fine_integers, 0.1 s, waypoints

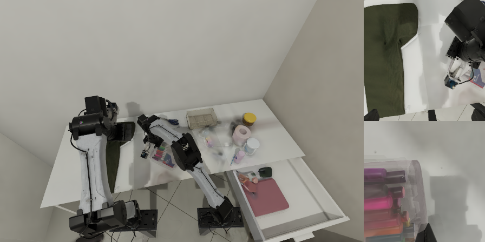R 371 134 42, 3 5 -100, 43 90 6, 2. L 272 248 321, 48 2 -88, 2 -100 -2, 95. Camera -122 0 883, 64 -3 -77, -3 -100 2
37090,13376,4176,6971,30403,829,153,27212,24829,32135,-30238,-186,-7763,9460

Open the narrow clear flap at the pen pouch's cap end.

36194,12493,2273,6708,30694,-151,0,27211,24826,32141,-30238,-185,-7767,9460
